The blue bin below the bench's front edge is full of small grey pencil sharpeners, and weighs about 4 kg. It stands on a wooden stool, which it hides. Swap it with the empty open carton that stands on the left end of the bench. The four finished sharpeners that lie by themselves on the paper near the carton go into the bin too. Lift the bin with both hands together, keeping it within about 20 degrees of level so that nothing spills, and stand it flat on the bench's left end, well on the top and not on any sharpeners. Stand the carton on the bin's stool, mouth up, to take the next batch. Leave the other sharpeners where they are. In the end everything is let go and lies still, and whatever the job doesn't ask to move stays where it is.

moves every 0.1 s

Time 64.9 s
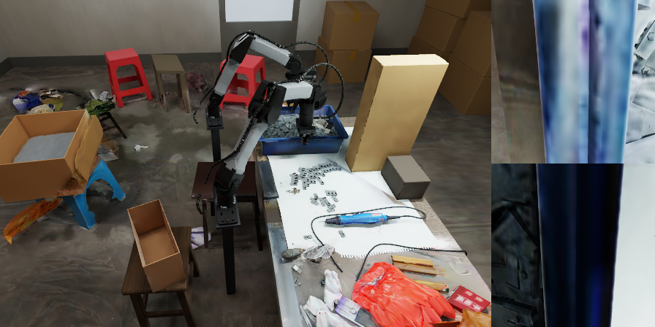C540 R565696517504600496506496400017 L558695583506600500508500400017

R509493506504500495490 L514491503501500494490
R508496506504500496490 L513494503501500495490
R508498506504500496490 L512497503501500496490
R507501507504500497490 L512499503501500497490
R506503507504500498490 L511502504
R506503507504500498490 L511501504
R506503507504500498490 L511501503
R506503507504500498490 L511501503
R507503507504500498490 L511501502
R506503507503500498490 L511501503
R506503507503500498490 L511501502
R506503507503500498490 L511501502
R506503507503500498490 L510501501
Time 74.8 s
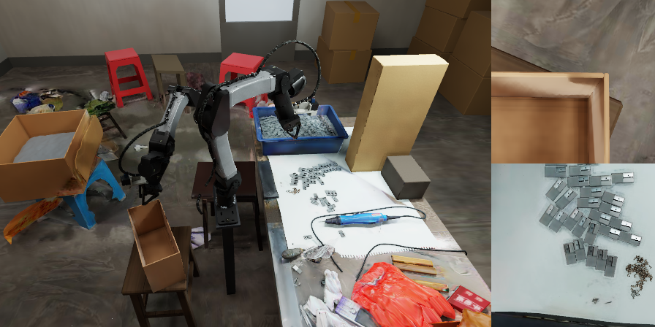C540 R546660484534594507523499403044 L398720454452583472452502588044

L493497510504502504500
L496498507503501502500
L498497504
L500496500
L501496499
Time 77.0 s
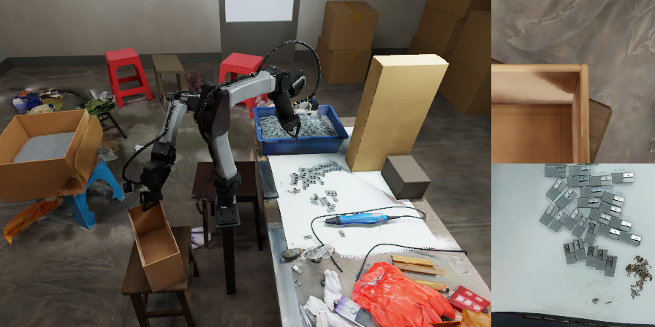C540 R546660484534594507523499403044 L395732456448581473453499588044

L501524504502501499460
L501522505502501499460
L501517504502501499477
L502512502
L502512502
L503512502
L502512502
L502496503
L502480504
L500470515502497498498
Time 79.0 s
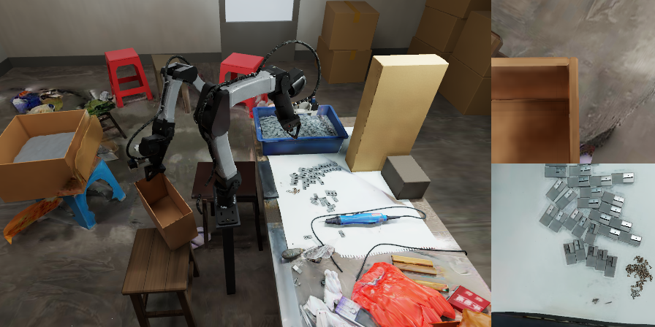C540 R546660484534594507523499403044 L392729493458587475440494580003

L493458519489484504498
L497458517488482504498
L501458515487480503498
L508458510486477503498
L513458506484475503498
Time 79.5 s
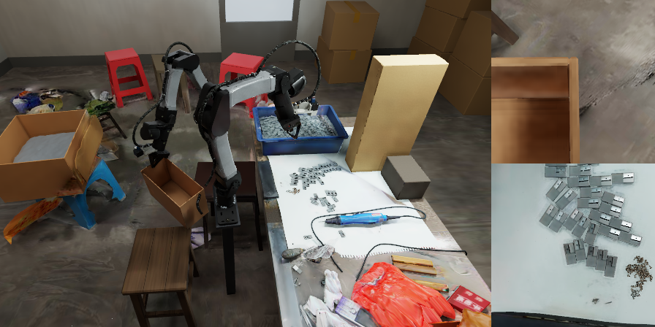C540 R546660484534594507523499403044 L393727514465589470426494567003

L521459500483473503498
L531465501486470501498
L536469498486470500498
L537469496485470500498
L537469496485470500498
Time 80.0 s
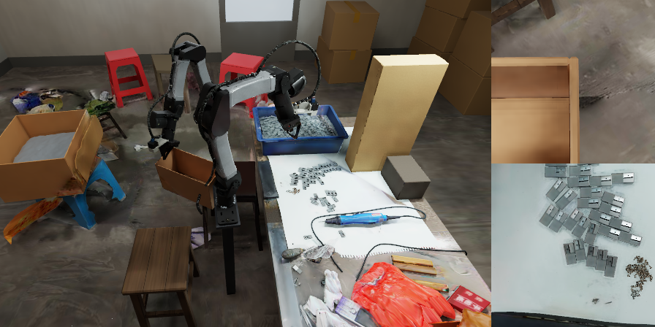C540 R546660484534594507523499403044 L406724524479589459409498541003

L537470497485471500498
L539473496485471499498
L543477498486472498498
L547482495487474497498
L550485493488477497498
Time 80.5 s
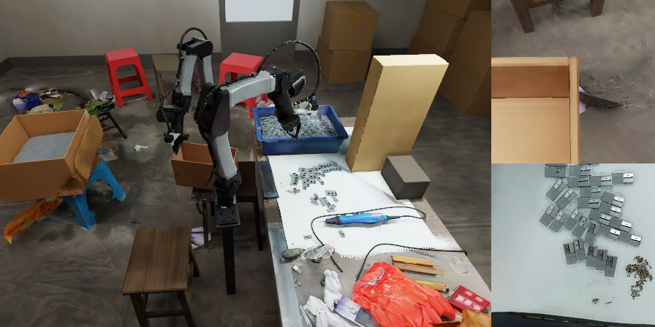C540 R546660484534594507523499403044 L419722530493587452401499513003

L551488488488481497498
L550488483487483497498
L537486482487488496498
L528488482487492496498
L523490482488494496498
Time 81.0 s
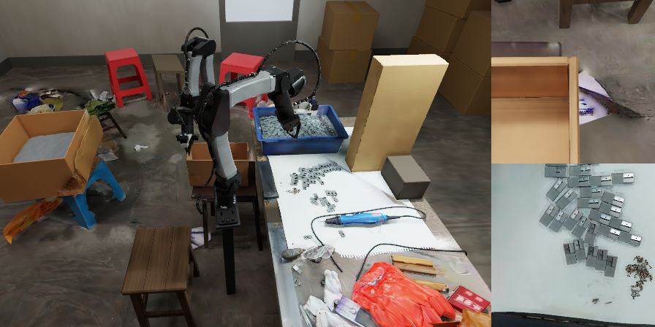C540 R546660484534594507523499403044 L432725531501586449400500498003

L522491482489494496498
L518497486491495495498
L514501490493497495498
L512503492494498495498
L511502494495498496498
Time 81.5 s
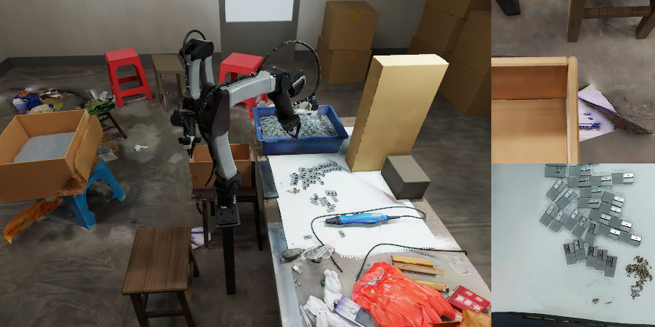C540 R546660484534594507523499403044 L435726528503583444400500495003

L510501496496497497498
L510502500498497497498
L510505501499497497498
L510506502500497497498
L510505502500497497498
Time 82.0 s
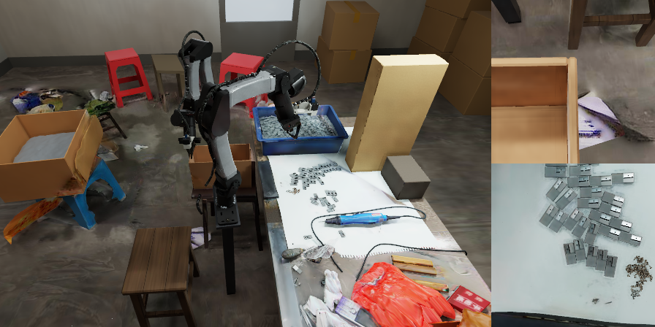C540 R546660484534594507523499403044 L435727527503581442400501495003

L510505502501497498498
L510506503502497498498
L509506503502497498498
L510506503502497498498
L510506504503497498498
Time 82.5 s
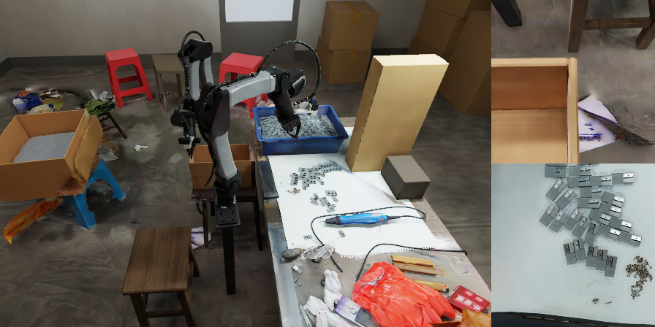C540 R546660484534594507523499403044 L435726527503581441400501495003

L509506504503497498498
L509506504503497498498
L509506504503497498498
L510506504503497498498
L510506504503497498498
L509506504503497498498
L509506504503497498498
L507503502502498498540
L504499500501499499540
L503481503500499499530
L501461504499499500505
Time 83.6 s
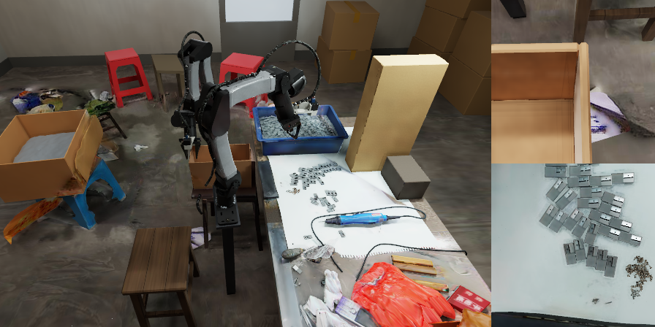C540 R546660484534594507523499403044 L436726528505582443400502495044

L498442507
L497436510
L495438517503498497500
L496441521506497494500
L504463520507496493500
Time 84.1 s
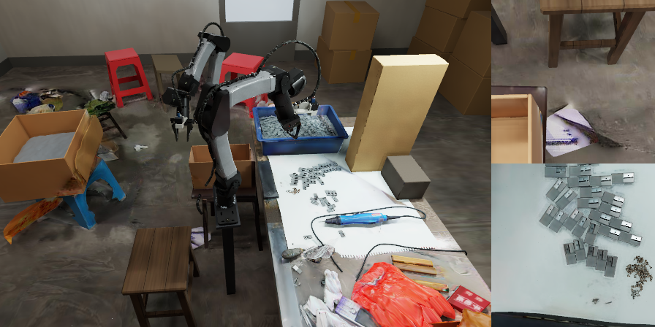C540 R546660484534594507523499403044 L427700528497579438400495498045

L512483516506495492500
L519499514505495492500
L517500509502496494500
L512496503499497497500
L509494500498497498500
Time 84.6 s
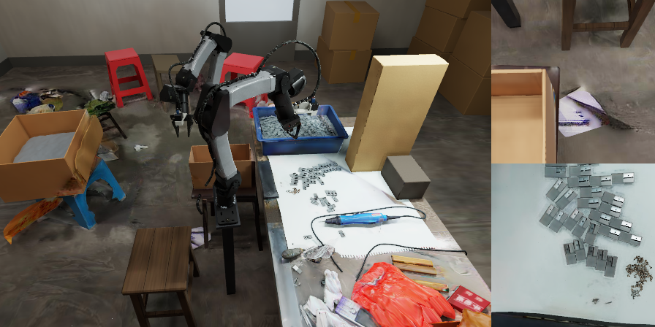C540 R546660484534594507523499403044 L429699532503582443400501495045

L507494500498498498500
L504495500
L502496499
L500497499
L499498498
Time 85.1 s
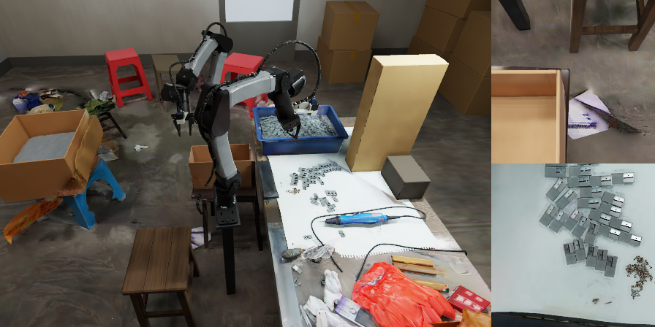C540 R546660484534594507523499403044 L431698532506582443400503494045

L498498499
L498499499
L498499499
L499499499
L499499499
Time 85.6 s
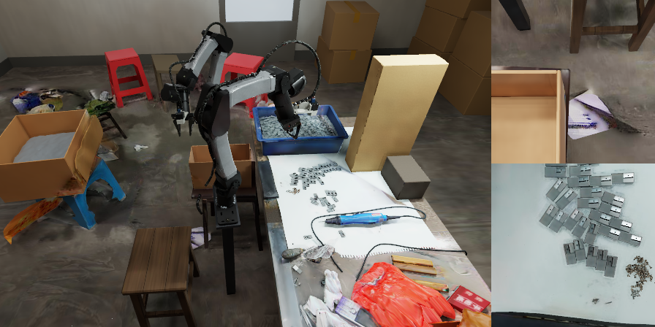C540 R546660484534594507523499403044 L431698532506582442400503494045

L498499499
L498499499
L498499499
L499499498
L499499499
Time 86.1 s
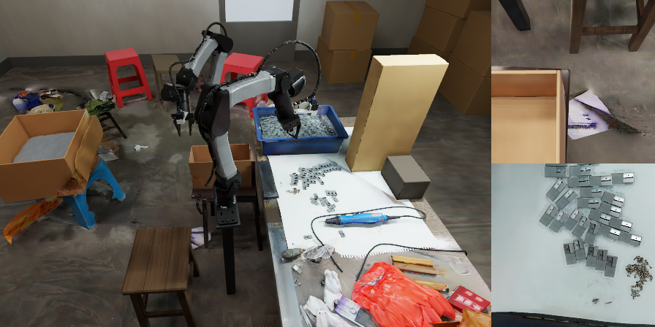C540 R546660484534594507523499403044 L431698532506582442400503494045

L499499499
L498499499
L499499499
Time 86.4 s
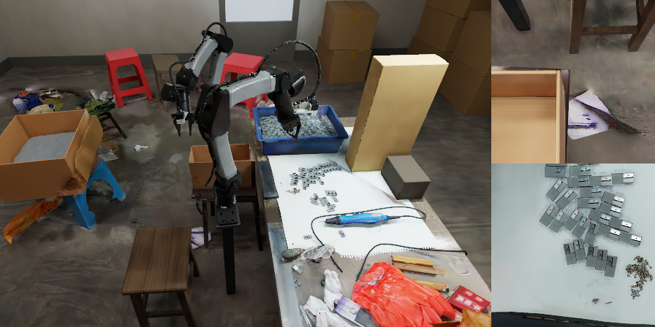C540 R546660484534594507523499403044 L431698532506582442400503494045

done
